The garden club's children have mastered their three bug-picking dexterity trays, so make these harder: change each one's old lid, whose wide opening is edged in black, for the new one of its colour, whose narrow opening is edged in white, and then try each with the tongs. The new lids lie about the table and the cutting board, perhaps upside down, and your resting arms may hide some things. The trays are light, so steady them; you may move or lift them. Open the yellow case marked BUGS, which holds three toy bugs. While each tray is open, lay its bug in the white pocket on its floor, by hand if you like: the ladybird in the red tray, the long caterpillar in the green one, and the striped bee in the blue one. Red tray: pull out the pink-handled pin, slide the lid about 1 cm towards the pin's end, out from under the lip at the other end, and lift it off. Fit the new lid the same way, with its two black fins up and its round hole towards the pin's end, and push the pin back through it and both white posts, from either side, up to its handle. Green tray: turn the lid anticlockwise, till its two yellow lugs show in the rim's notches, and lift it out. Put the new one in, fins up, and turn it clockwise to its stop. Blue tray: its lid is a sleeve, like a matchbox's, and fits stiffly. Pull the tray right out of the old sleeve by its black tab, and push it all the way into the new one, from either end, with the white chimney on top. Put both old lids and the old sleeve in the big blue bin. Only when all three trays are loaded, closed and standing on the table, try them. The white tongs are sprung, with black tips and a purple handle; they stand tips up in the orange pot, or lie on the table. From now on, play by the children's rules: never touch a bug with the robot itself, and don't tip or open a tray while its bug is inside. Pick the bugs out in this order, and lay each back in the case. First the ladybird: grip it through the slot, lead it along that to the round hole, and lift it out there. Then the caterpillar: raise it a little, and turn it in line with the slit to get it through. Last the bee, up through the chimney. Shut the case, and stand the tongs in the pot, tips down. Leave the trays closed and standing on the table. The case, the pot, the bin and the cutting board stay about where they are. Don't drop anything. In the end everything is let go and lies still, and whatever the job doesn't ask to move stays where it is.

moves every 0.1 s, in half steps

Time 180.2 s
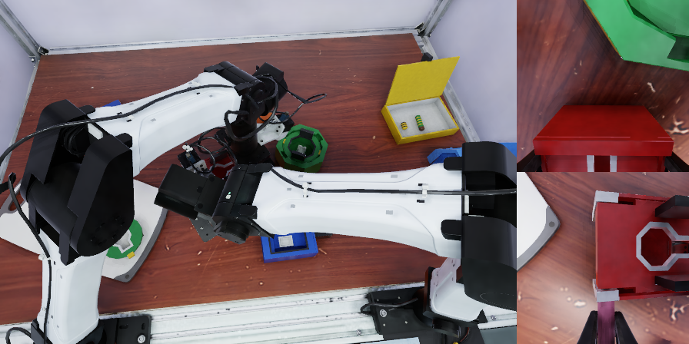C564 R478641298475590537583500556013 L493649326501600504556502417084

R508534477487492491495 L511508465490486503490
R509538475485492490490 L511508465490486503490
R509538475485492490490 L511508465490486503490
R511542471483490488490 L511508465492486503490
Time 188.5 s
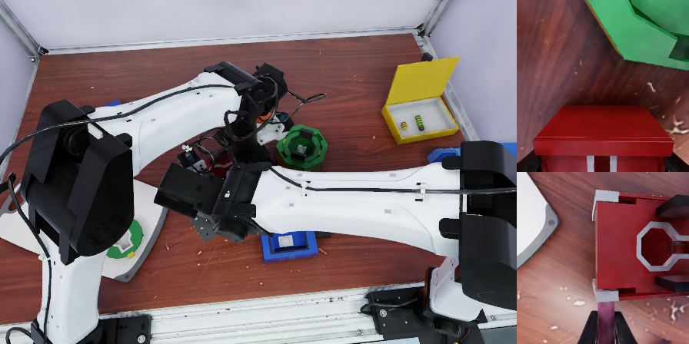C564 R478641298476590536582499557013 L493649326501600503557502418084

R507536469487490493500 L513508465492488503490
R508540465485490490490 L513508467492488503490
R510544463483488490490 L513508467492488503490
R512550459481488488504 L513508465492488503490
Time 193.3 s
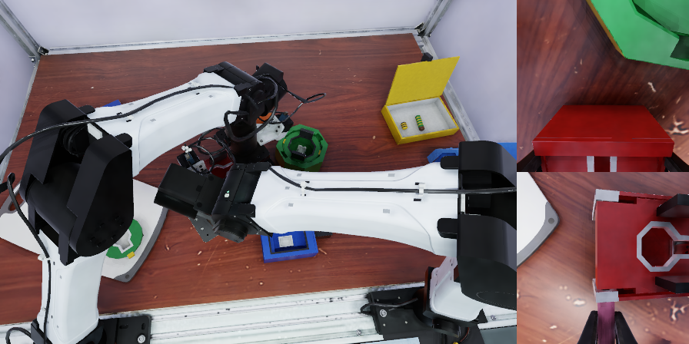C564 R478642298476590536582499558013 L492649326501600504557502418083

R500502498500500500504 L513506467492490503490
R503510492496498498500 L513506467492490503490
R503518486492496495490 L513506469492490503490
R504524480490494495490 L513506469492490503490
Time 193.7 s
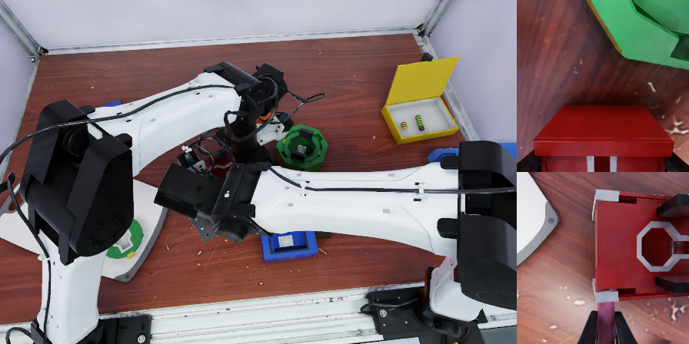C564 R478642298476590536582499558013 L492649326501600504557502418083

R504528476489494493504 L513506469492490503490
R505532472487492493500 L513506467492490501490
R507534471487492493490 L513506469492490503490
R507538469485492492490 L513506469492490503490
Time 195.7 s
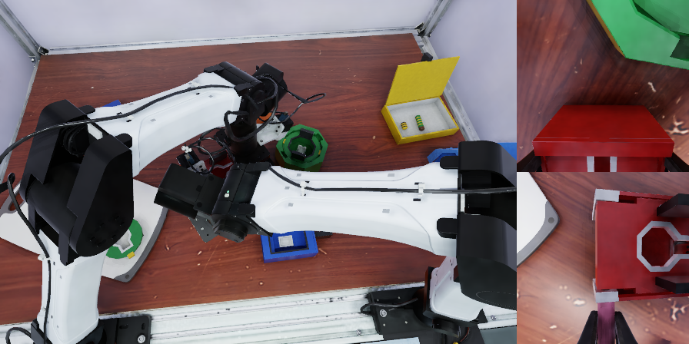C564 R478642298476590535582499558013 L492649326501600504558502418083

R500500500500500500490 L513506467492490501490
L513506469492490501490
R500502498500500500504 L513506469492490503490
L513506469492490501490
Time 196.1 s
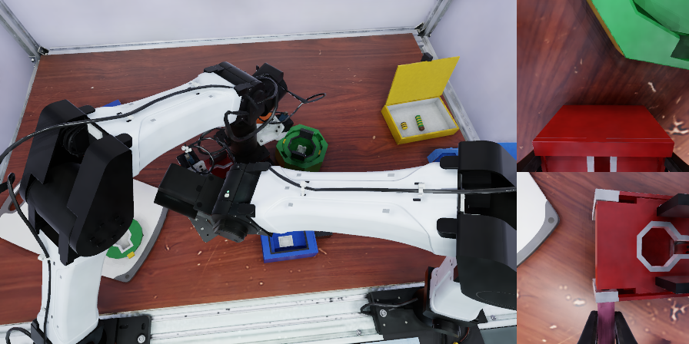C564 R478642298476590535582499558013 L492649326501600504558502418083

R503510492496498498490 L513506467492490501490
R503518486492496497490 L513506467492490503490
R504524480490496495504 L513506469492490501490
R506528477488494495500 L513506469492490501490
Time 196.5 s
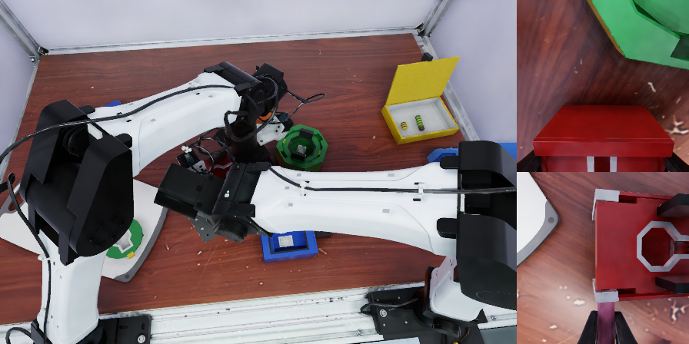C564 R478642298476590535582499558013 L492649326501600504558502418083

R507532473487492493490 L513506469492490501490
R507532471487492493490 L513506469492490501490
R507538469485492492504 L513506467492490501490
R509542465483492490500 L513506467492490501490
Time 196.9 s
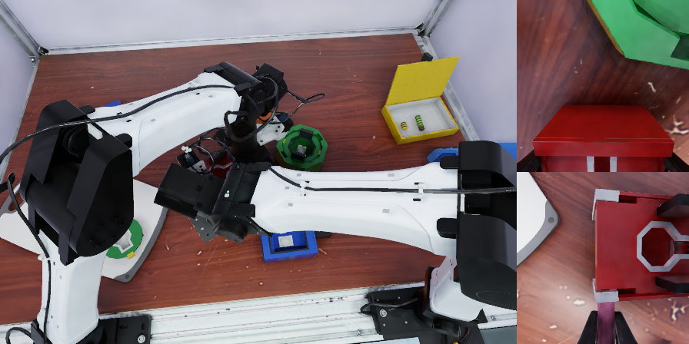C564 R478642298476590535582499558013 L492649326501600504558502418083

R510546461481490490490 L513506469492490501490
R510548461481490490490 L513506469492490501490
R510546461481490490504 L513506469492490501490
R510546461481490490500 L513506467492490501490
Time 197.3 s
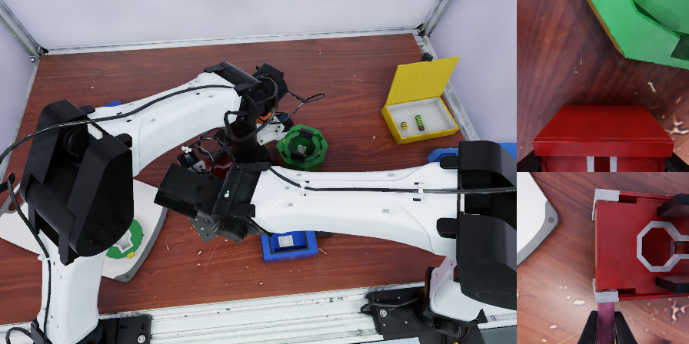C564 R478642298476590535582499558013 L492649326501600504558502418083

R510546461481490490500 L513506469492490501490
R510546461481490490490 L513508469492490501490
R510546461481490490490 L513506469492490501490
R510546461481490490504 L513506467492490501490
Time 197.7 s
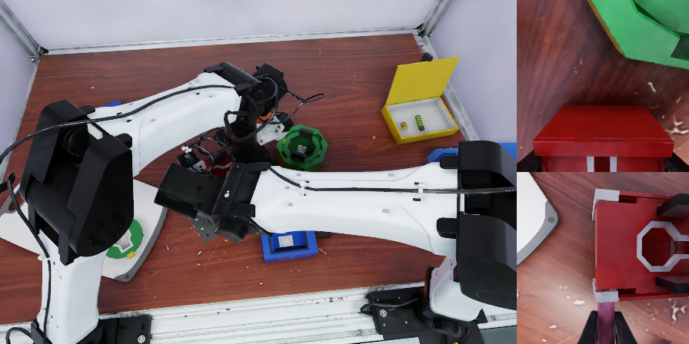C564 R478642298476591535582499558013 L492649326501600504558502418083

R510546461481490490500 L513506467492490501490
R510546461481490490490 L513506469492490501490
R510546461481490490490 L513506469492490501490
R510546461481490490504 L513506469492490501490
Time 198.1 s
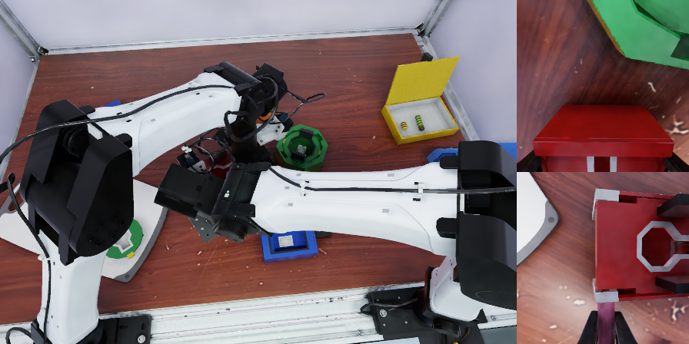C564 R478642298476591535582499558013 L492649326501600504558502418083

R510546461481490490500 L513506469492490501490
R510546461481490490490 L513506469492490501490
R510546461481490490490 L513506469492490501490
R500500500500500500504 L513506469492490501490
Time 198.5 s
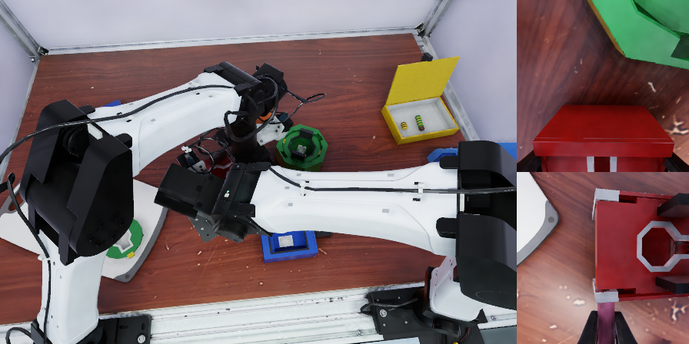C564 R478642298476591535582499558013 L492649326501600504558502418083

L513506469492490501490
R500502498500500500490 L513506469492490501490
L513506469492490501490
R501506492500498500504 L513506469492490501507
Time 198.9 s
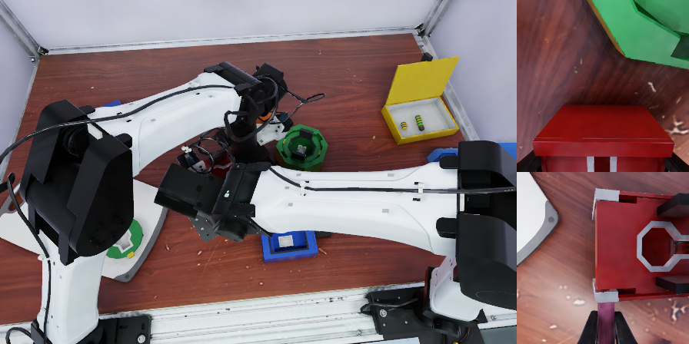C564 R478642298476591535582499558013 L492649326501600504558502418084

R499510486500496500500 L513506469492490501500
R502514482500496500490 L513506469492490501500
R504518478 L513506469492490501500
R504522476498494500490 L513506469492490501500
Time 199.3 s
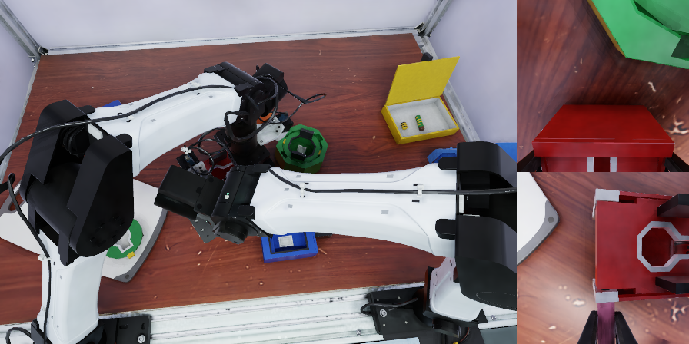C564 R478642298476590536581498558013 L492649326501600504558503418084

R507524473498494500504 L513506469492490501500
R509524471496494500490 L513506469490490501500
R511526469496494500495 L515506469490490499500
R513524467494494497495 L515506471490492499500
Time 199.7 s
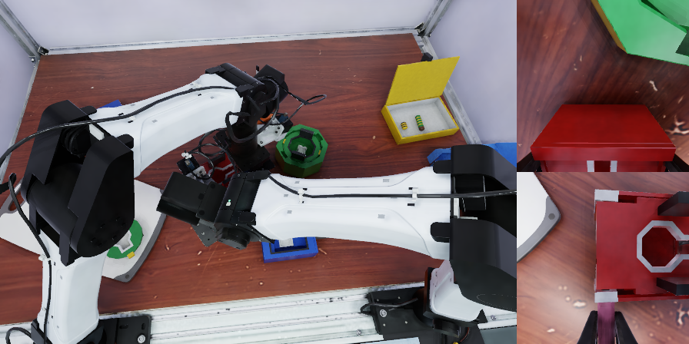C564 R478644297475589537581498559013 L492650326499600504559503419084

R515524465494494497495 L515504473492492499500
R518524464494494497490 L517504474492494497500
R520526462492494497490 L517504474492494497500
R520522464492494497490 L516504475490494495500
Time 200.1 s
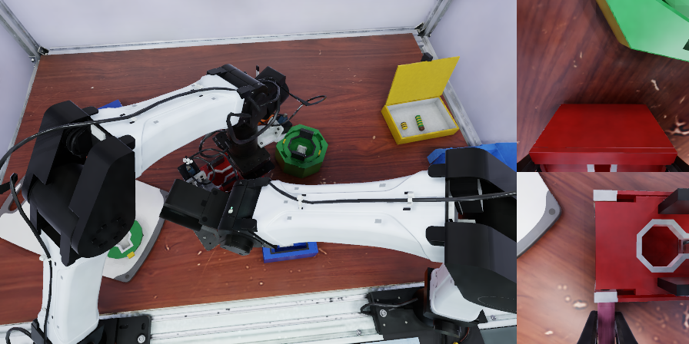C564 R478646296474589538580498560013 L492650325498600503560504420084

R519516466490494495490 L518502478492496495500
R519514468490496495490 L518502478492498495500
R519512468490496495490 L518502478492498495500
R519512468490496495490 L518502478492498495500
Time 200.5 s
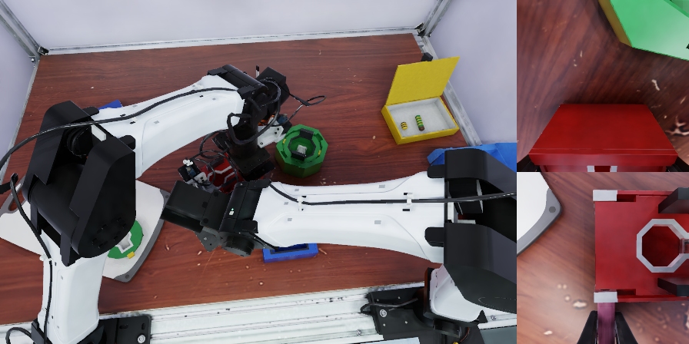C564 R478647296473589538580498560013 L492650325497600503561504421084

R519512468490496495490 L518502478492500495500
R519512472490498495490 L518502478493500493500
R518512478490498495490 L518502480493502493500
R518512480490500495490 L520502480493504493500
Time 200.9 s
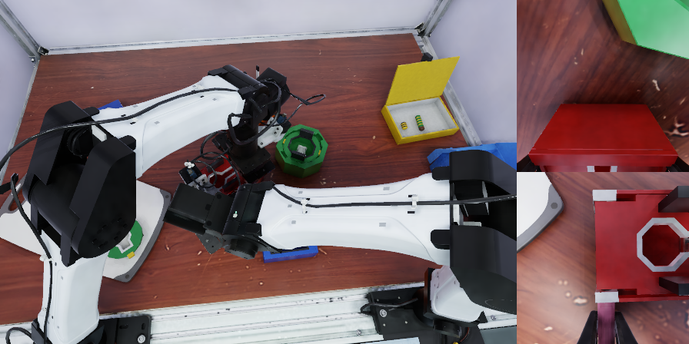C564 R479647295472589537579499561013 L492650325497600503563504423084

R516512481491500493490 L520502480493506493500
R514512483493500493490 L518502482493506493500
R513510487495500493490 L516500483493506493500
R511510489494500495490 L516500485493506493500
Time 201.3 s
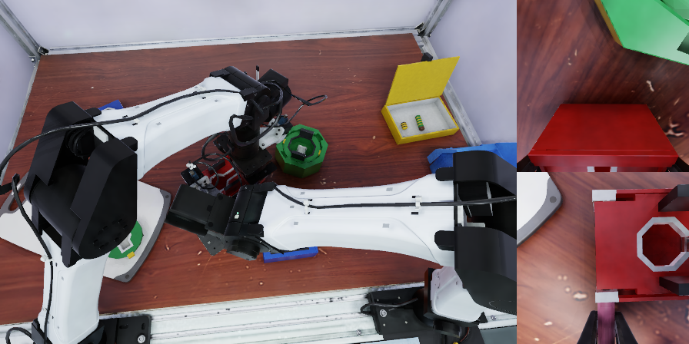C564 R480647294473589536579499561013 L493650324498600502563503423084

R509508491496500496490 L513500487494506495500
R507508493 L509500491496506496500
R504506496 L507498493496506498500
R504506496 L505498494
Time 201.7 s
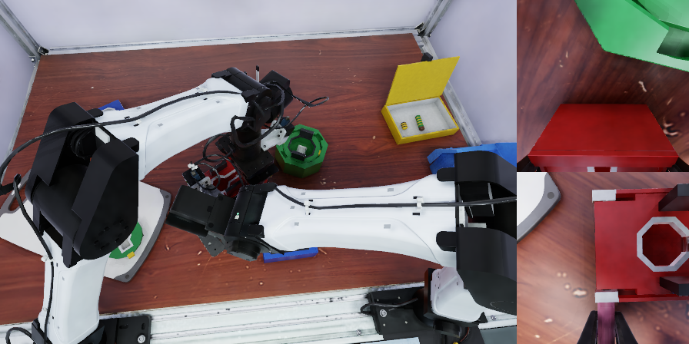C564 R480647293474590535580500560013 L493650323499600501562501422084

R502506496 L504498496
R502506498 L502498496
R502506498 L502498496
R502506498
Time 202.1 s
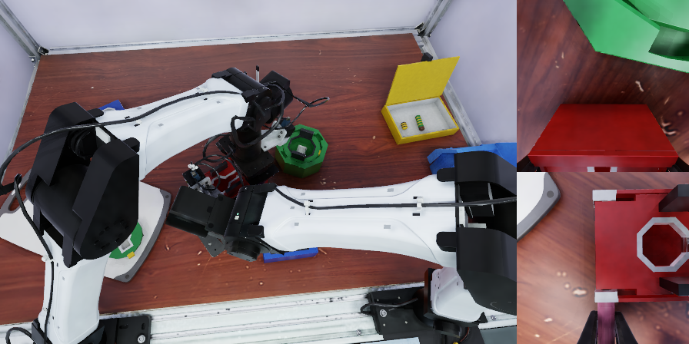C564 R480647293474590535580500560013 L494651322500600500561500421084

R502506498
R502506498
R502506498
R502506498
R502504498
R502506498
R502506498498498498519
R502504500498498498519
R502504500500500498516
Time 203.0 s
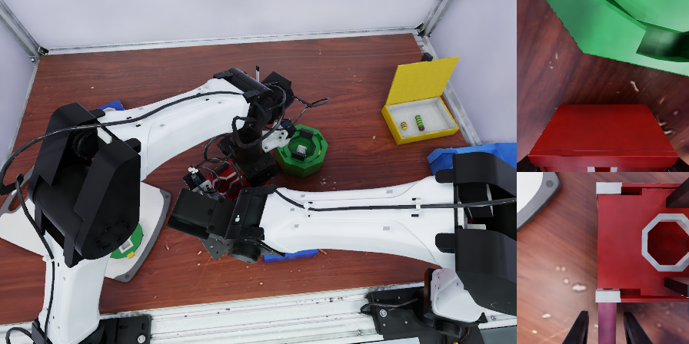C564 R481648292475591533578499562031 L495651322500600499561499421084

R497498508 L495498506
R495496510 L495498506
R495496510 L495498506
R498474504503504508500 L495498506
R500450500505502515500 L495498506
R505430494506502521500 L495498506
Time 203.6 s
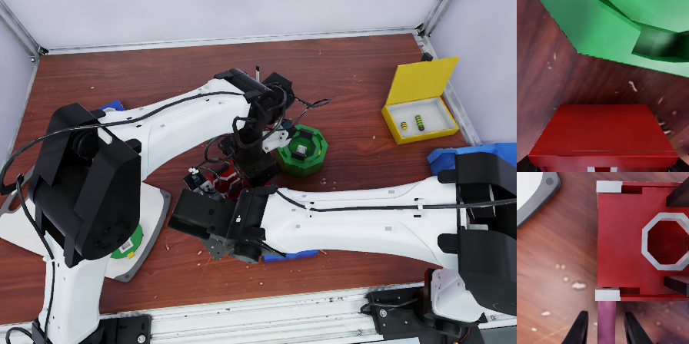C564 R482647291474591533578499562031 L495651321500600499561499421084

R507412491505502527500 L495498506
R501426494506502523500 L495498506
R496454498505502515500 L495498506
R496480500501504508500 L495498506
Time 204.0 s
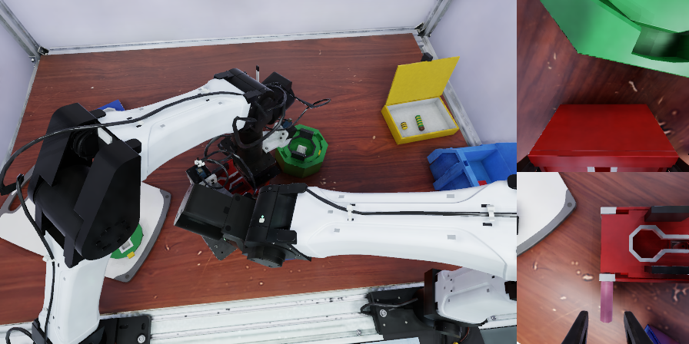C564 R482638290466587535578505563031 L495651321500600499561499421084

R498490500501504506500 L495498506
R500490502502504504500 L496498504
R500488502 L498498504
R498488502 L498498504
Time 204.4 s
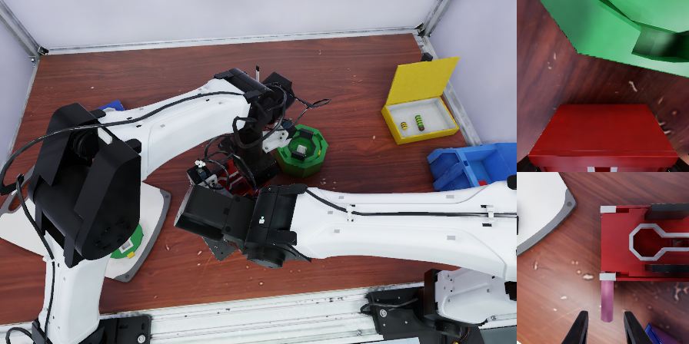C564 R482639290467587535578505562031 L495651321500600499561499421084

R498488504 L498498504
R498488504
R498490504
R498492502
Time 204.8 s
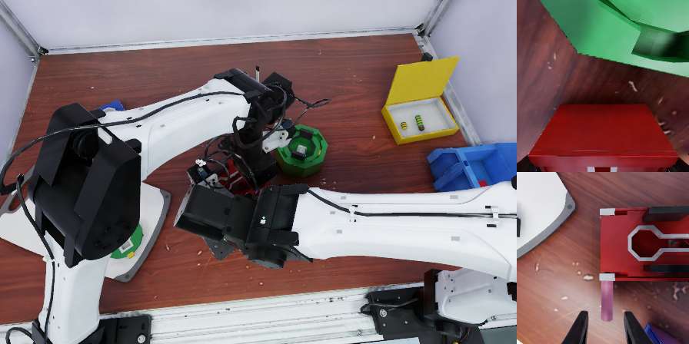C564 R482638290466587536579506561031 L495651321500600499561499421084

R498494502
hold
hold
hold
L500498502502498500514
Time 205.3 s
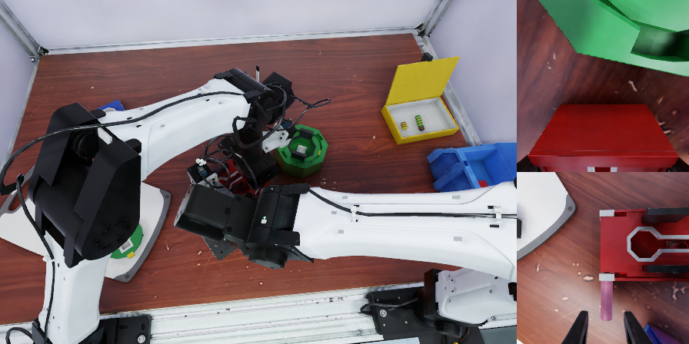C564 R482637290466587536579506561031 L495651321500600499561499420085

L500498502502498500512
L500498504502498500508
L501498506
L503498506
L503498506
L501486506506498497500
L501476508507498495500
L499470508509498493500
L499464508509498493500
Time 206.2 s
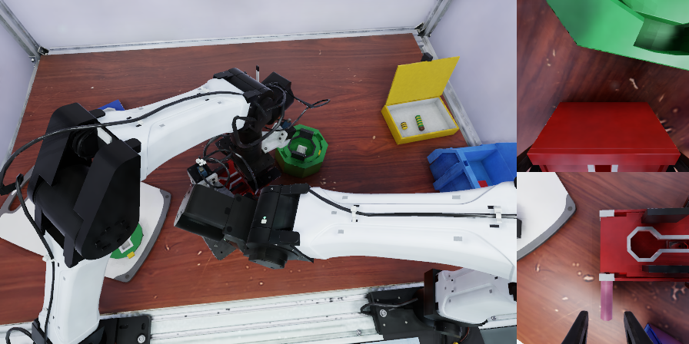C564 R482637290466587536579506561031 L494650321500600498561499421094

L499458506511498493500
L501456506511500491500
L500456504511500493500
L500460504511498493500
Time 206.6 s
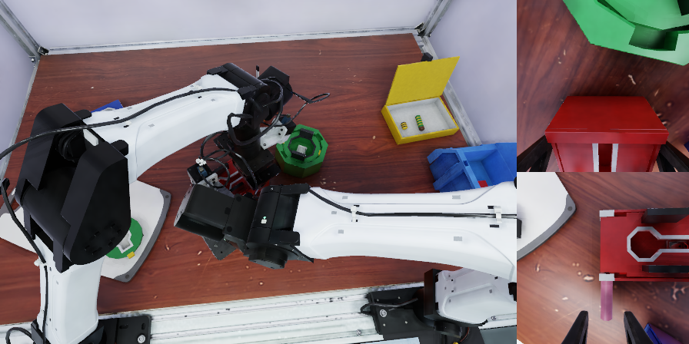C564 R482637290466587536579506561031 L494647322502600501561500421094

L500466504509498493500
L498474504507498495500
L500478504507498495500
L500478504506500497500
L500478502506500497500
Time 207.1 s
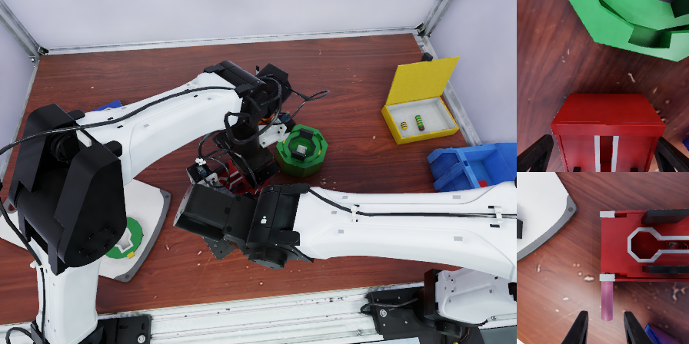C564 R482637290466587536579506561031 L494646322502600502561500421094

L502478502506500497500
L500482502506500497500
L502488504
L502496502
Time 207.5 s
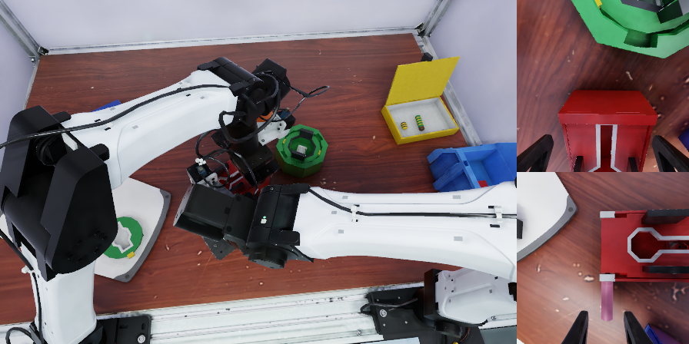C564 R482637290466587536579506561031 L494643322504600504561501421094

hold
hold
L502482502502500496500
L504462504507500495500
L508448519507498493500
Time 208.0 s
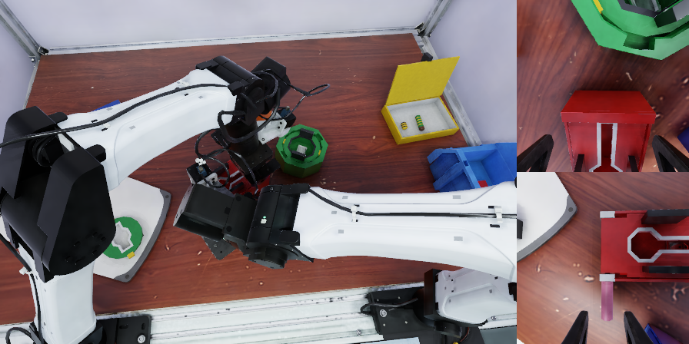C564 R482637290466587536579506561031 L494641323505600506561501421094

L515440534507496495500
L503438549507490495500
L485450553502486496500
L445470545496476500500
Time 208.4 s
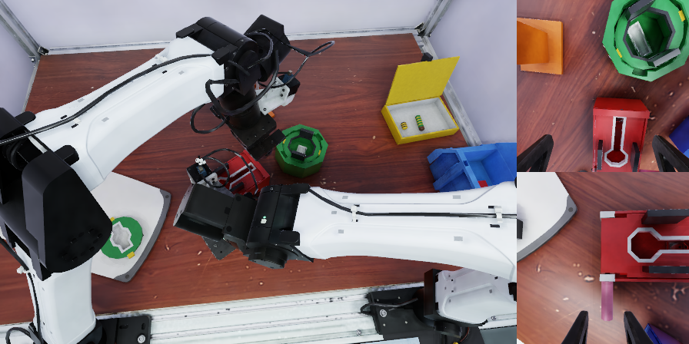C564 R482637290466587536579506561031 L495627331512598515565504424094

L421476543494470501500
L394472532498462498500
L381456526505458494500
L371450503509458491500
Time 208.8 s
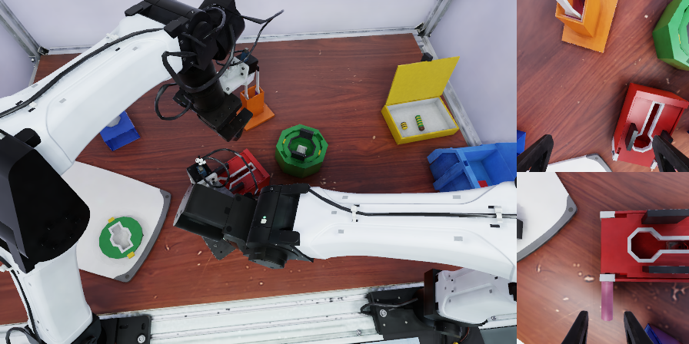C564 R482637290466587536579506561031 L477624337509598516579503439094

L372446491515458489500
R508492519500496496500 L388464471515464489500
R516482538503494490500 L403478464515468491500
R535474570502484476516 L430492455511478493500
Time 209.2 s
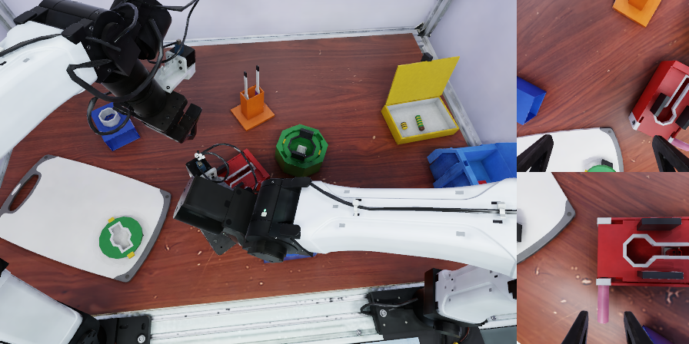C564 R482635294466587537578504562035 L457617330508597523590503456094

R557472598502474464516 L446500453511484493500
R580480608496464455520 L474502473509490495500
R598500604491456447512 L491500493506494497500
R614520590482448442517 L503498514504498496500
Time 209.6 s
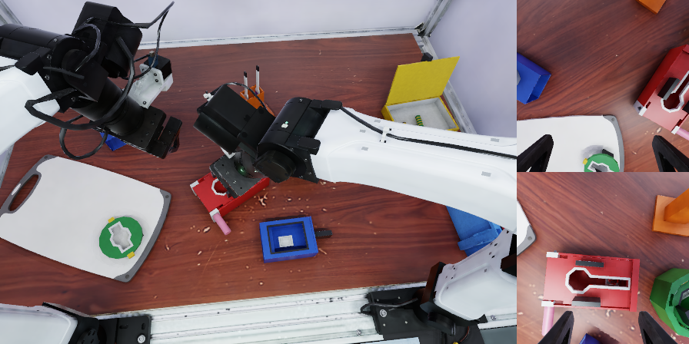C564 R493625316475589538573491568061 L452617324509596527592503460094

R619528578475444443511 L503502512
R624528564471442451517 L503504510
R627526555468442457512 L503504508
R613530535467444467508 L503504508
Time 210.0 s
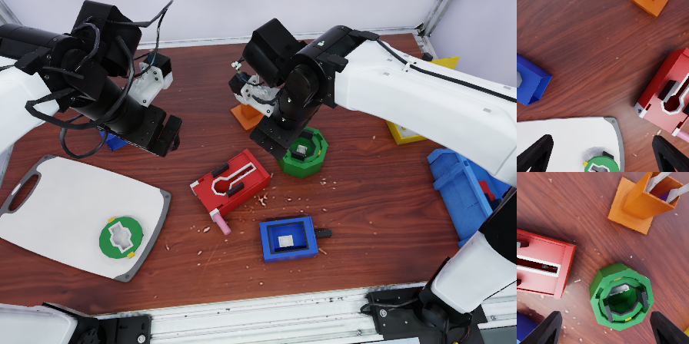C564 R512624333489595528556483581080 L452617324509596528592503461094

R598534522466448475500 L503504506
R570544501470456481500 L502506504
R547550491473464487500 L504502502
R522544482479474492500
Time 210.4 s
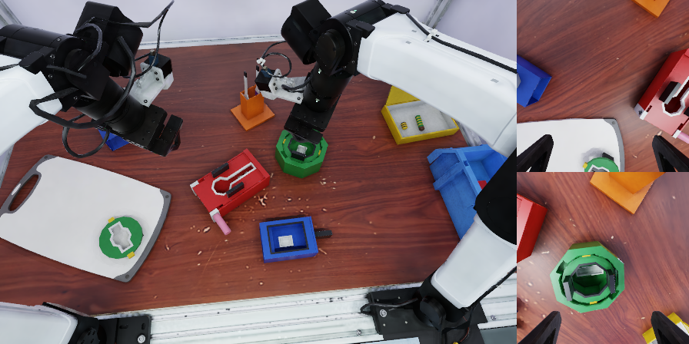C564 R525626338493598519541485590081 L452618325509596527592503461094

R506538478480482496500
R502536476482490498500
R502536476482492498500
R502536478482494496500
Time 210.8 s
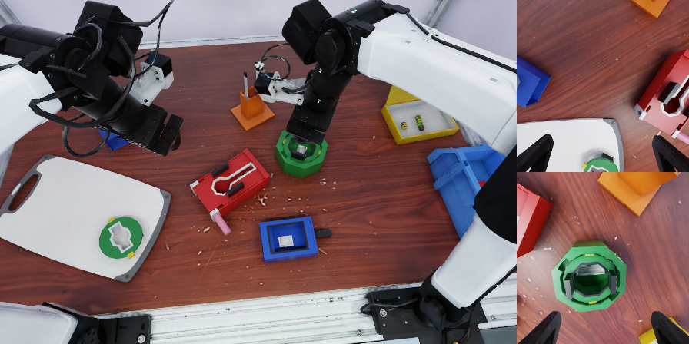C564 R524626338492598518536486592081 L452617325509596528592502461094

R504536478484496496500
R504532480486498497500
R504520484490500499500
R503508492
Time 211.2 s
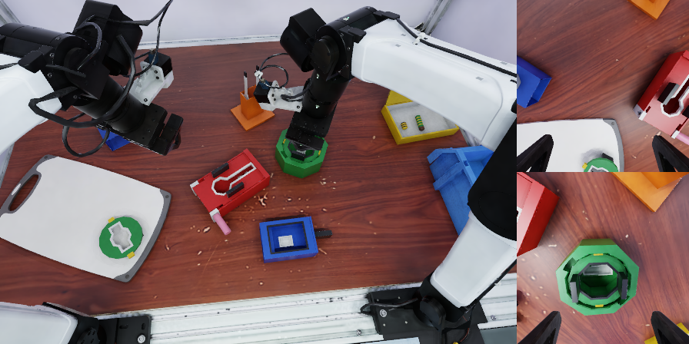C564 R525630335493599512534491593081 L452617325509596528592502461094

R502504498
R502502498
hold
hold
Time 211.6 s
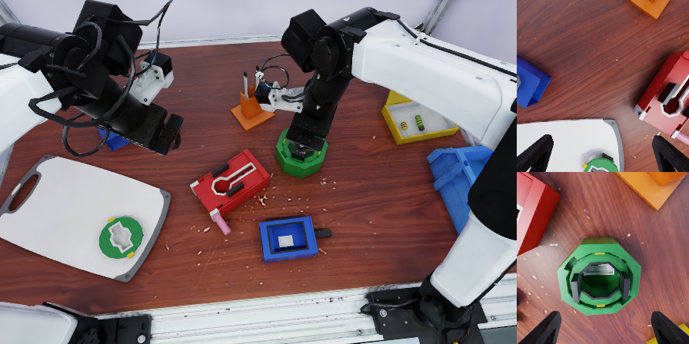C564 R525630335493599511535492593081 L452617325509596528592502461094

hold
hold
R498530498493500493500
R494562495483500488500
R496576496479500486500
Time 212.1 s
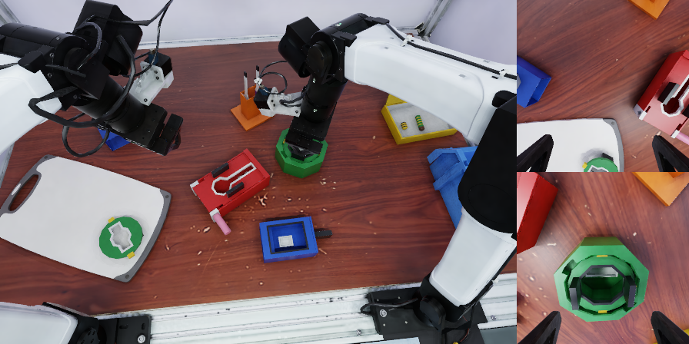C564 R525636335496600506534496594081 L452617325509596528592502461094

R498570498483500488500
R496528504492500495500
R493502505
R493502507
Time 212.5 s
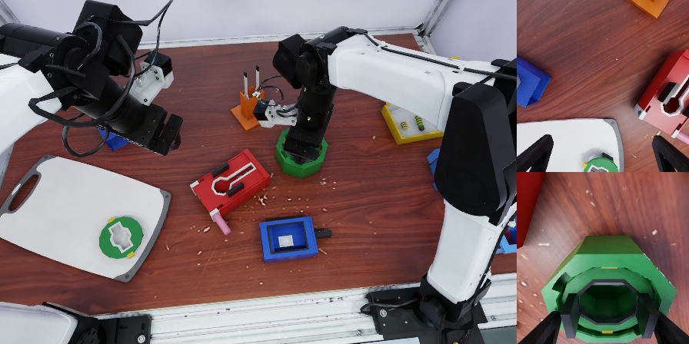C564 R526642334500600500534500594081 L452617325509596528592502461094

R493502507
R493502505
R493502507
R493502505
